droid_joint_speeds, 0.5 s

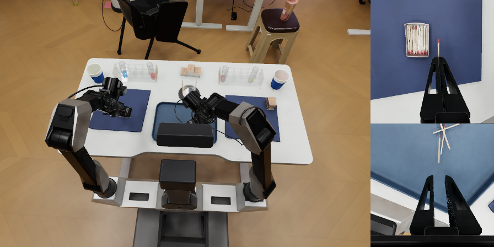R joints 47 115 -85 49 -4 19, 258 -73 65, 20 12 -97, 46 -89 -1, 14. L joints -9 100 -59 27 -2 4, 319 268 67, 40 -10 -91, -23 -97 0, 0. Camera -177 -21 909, 47 1 -88, 2 -100 1

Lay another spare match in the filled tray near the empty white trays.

[-0.05, 0.11, 0.12, -0.24, 0.01, -0.05, 0.84, 0.19, 0.17, 0.06, -0.23, -0.07, 0.17, 1.00]
